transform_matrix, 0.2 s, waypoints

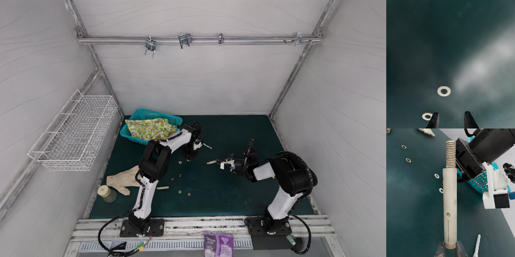R 306 -83 83, 31 92 -25, 76 -8 64, 10. L 353 82 41, -2 1 -100, -70 -71 1, 25. Camera -126 68 882, 65 -2 -76, -2 -100 1
right matrix: -0.568 0.763 0.307 0.306 0.391 -0.078 0.917 -0.083 0.724 0.641 -0.254 0.083; gripper: 0.010
left matrix: 0.712 -0.702 -0.025 0.353 -0.702 -0.712 0.005 0.082 -0.021 0.014 -1.000 0.041; gripper: 0.025

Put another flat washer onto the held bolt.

right matrix: -0.397 0.891 0.221 0.302 0.277 -0.113 0.954 -0.085 0.875 0.440 -0.202 0.075; gripper: 0.000
left matrix: 0.707 -0.707 -0.010 0.360 -0.707 -0.707 0.005 0.084 -0.011 0.004 -1.000 0.040; gripper: 0.026
